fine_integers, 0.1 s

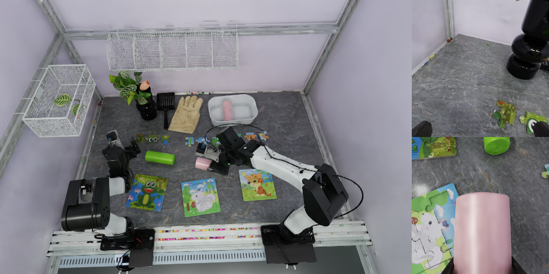R 251 -17 130, 16 56 -82, 96 -28 -1, 39. L 379 362 114, 93 23 -30, 27 -96 10, 92. Camera -144 12 970, 53 -1 -85, -3 -100 0
25079,-1661,13036,-21551,-16028,-6741,3852,37929,36201,11413,-24283,-4241,-18121,9200

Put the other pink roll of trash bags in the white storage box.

29066,-3779,12658,-23121,-14666,-7009,2766,37932,36206,11420,-24279,-4241,-18123,9200
